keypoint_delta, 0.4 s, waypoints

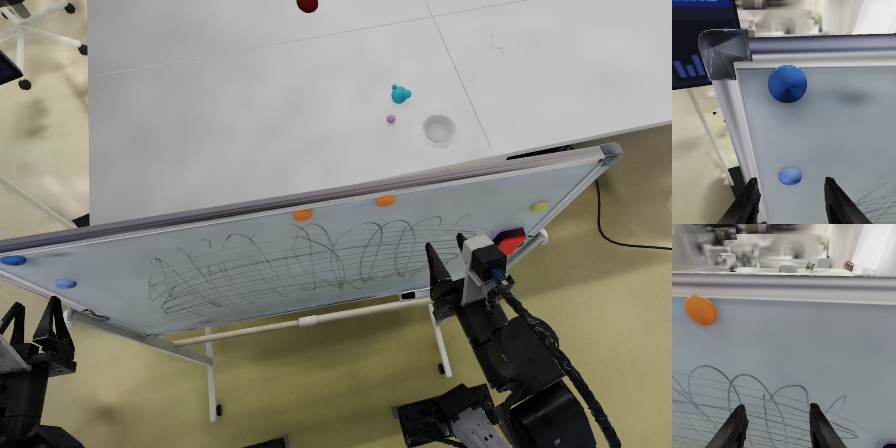R 158 576 209, -30 13 95, 95 0 30, 45. L -409 588 123, -17 16 97, 99 -1 17, 46. Camera 1142, 0 92 39, 100 0 0

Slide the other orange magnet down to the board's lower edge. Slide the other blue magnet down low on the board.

R409460501527507515541505498 L493451509508502501499503501
